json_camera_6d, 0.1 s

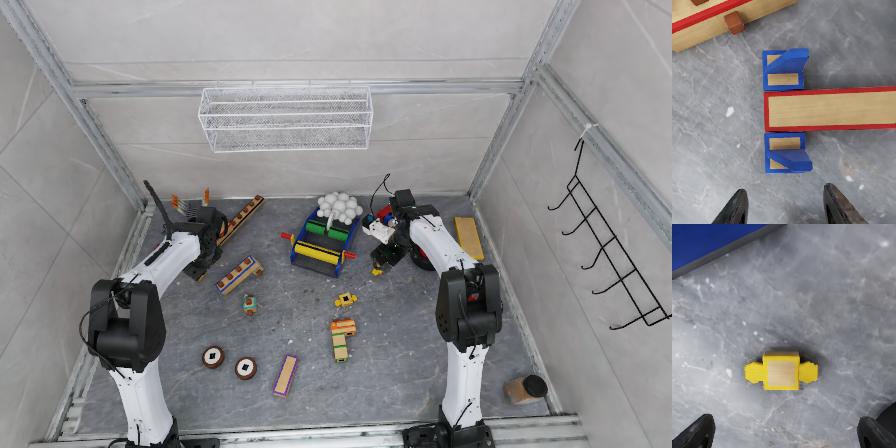R 145 95 986, -20 45 87, 68 -57 45, 83. L -385 119 960, -41 36 84, 50 -68 54, 45. Camera 912, 2 -61 -79
{"right": {"position": [0.145, 0.095, 0.986], "rotation": [-0.700, -0.687, 0.194, 0.685, -0.570, 0.454], "gripper": 0.083}, "left": {"position": [-0.385, 0.119, 0.960], "rotation": [-0.764, -0.639, -0.092, 0.503, -0.678, 0.536], "gripper": 0.045}}

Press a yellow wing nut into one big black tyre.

{"right": {"position": [0.143, 0.095, 0.983], "rotation": [-0.719, -0.646, 0.258, 0.679, -0.571, 0.461], "gripper": 0.085}, "left": {"position": [-0.385, 0.119, 0.960], "rotation": [-0.764, -0.639, -0.091, 0.503, -0.677, 0.537], "gripper": 0.046}}
